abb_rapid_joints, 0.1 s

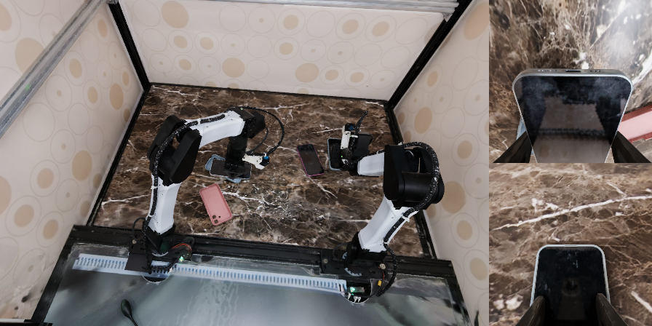R joints 0 104 42 21 0 0, 433 -301 25, 75 1 -66, 1 -100 -1, 48. L joints -36 116 88 -70 -3 54, 285 105 58, -8 12 -99, -100 1 8, 71. Camera -194 33 858, 53 4 -84, 9 -100 2
T_ROB_R: MoveAbsJ [0.3,104.2,41.6,21.4,-0.2,-0.1], vmax, fine, tool0;
T_ROB_R: g_MoveTo 48.4;
T_ROB_L: MoveAbsJ [-35.6,116.3,88.4,-70.0,-2.9,54.3], vmax, fine, tool0;
T_ROB_L: g_MoveTo 70.8;

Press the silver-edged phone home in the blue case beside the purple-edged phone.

T_ROB_R: MoveAbsJ [0.5,105.3,41.3,17.9,0.6,0.1], vmax, fine, tool0;
T_ROB_R: g_MoveTo 48.1;
T_ROB_L: MoveAbsJ [-32.6,112.9,85.8,-66.7,-4.9,71.8], vmax, fine, tool0;
T_ROB_L: g_MoveTo 56.1;
